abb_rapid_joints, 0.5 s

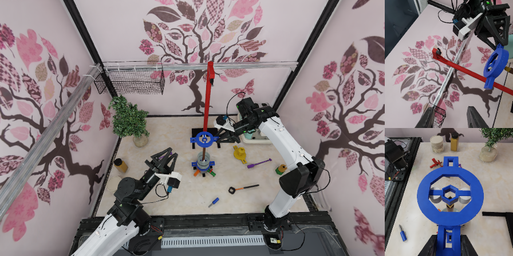R joints 20 101 107 -76 -48 -62, 303 -65 304, -2 78 -62, 100 1 -2, 24. L joints -39 23 27 11 3 69, 189 140 368, 72 -64 26, -5 -42 -91, 35. Camera -127 63 894, 65 -1 -76, -3 -100 -1
T_ROB_R: MoveAbsJ [20.3,100.5,106.8,-76.3,-48.0,-61.8], vmax, fine, tool0;
T_ROB_R: g_MoveTo 23.8;
T_ROB_L: MoveAbsJ [-39.4,23.0,27.4,10.6,2.6,68.8], vmax, fine, tool0;
T_ROB_L: g_MoveTo 35.3;

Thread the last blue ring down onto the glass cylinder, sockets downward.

T_ROB_R: MoveAbsJ [20.2,99.6,103.6,-73.8,-47.9,-62.0], vmax, fine, tool0;
T_ROB_R: g_MoveTo 0.0;
T_ROB_L: g_MoveTo 36.2;
